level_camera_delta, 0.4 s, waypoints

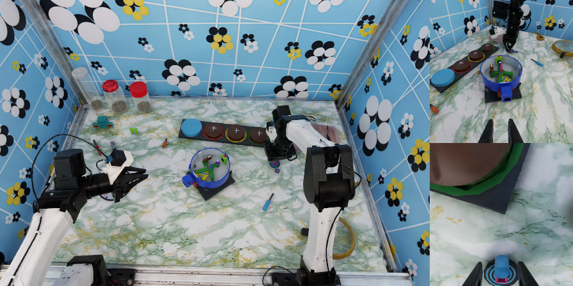R 233 864 518, -2 99 11, 98 0 18, 36. L -200 669 347, 84 34 43, 45 -1 -89, 15. Camera 884, 1 83 56, 100 -1 0

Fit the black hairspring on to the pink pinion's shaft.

R499499501500501500464 L500500500500500500499
